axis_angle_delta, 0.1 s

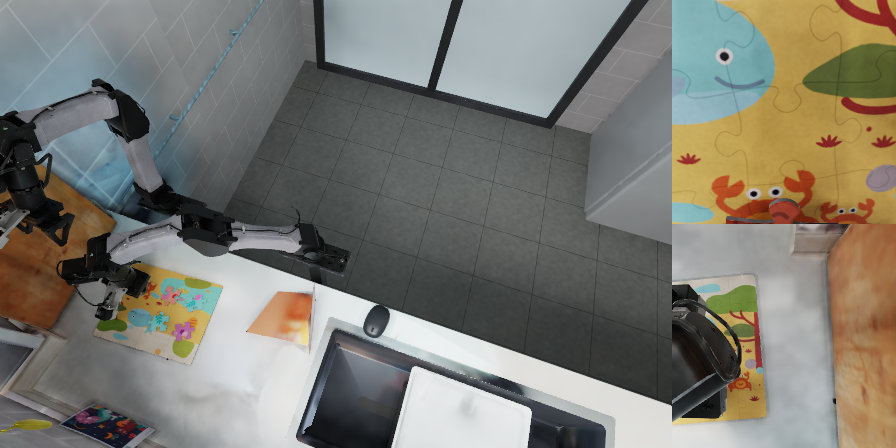R 275 -295 500, 47 1 -88, -1 -100 -2, 92. L 286 -182 238, 6 -10 -99, 0 -99 10, 44. Camera 392 458 1323, -41 -15 -90, -34 94 0

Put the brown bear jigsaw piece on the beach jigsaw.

right position: 0.0 0.0 0.0
left position: 0.0 -0.1 -0.2; rotation: -0.63 -0.67 -0.40 0.8; gripper: 3.9
